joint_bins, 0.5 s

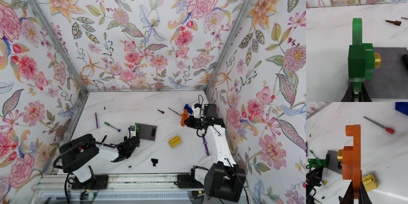R joints -12 70 57 -48 -32 5, 298 -274 190, 50 43 -75, 1 -87 -50, 8. L joints -57 100 29 30 -40 -29, 286 63 49, 86 -14 -49, -16 -99 0, 8. Camera -120 -61 901, 64 0 -77, -1 -100 0

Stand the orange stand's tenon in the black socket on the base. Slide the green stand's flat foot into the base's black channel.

128 128 128 128 128 128 0 135 134 133 134 133 135 0
